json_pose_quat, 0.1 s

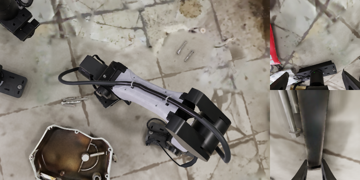R 71 -61 15, -7 -10 -99, 83 -56 0, 22. L 156 259 163, 1 -1 -100, -35 -94 0, 91. Camera -20 -8 874, 16 -14 -98, 32 -93 18
{"right": {"position": [0.071, -0.061, 0.015], "rotation": [0.030, 0.881, 0.469, -0.055], "gripper": 0.022}, "left": {"position": [0.156, 0.259, 0.163], "rotation": [0.002, 0.985, -0.175, 0.005], "gripper": 0.091}}

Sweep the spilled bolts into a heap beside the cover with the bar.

{"right": {"position": [0.048, -0.041, 0.016], "rotation": [0.034, 0.865, 0.496, -0.060], "gripper": 0.000}, "left": {"rotation": [0.003, 0.984, -0.175, 0.005], "gripper": 0.092}}
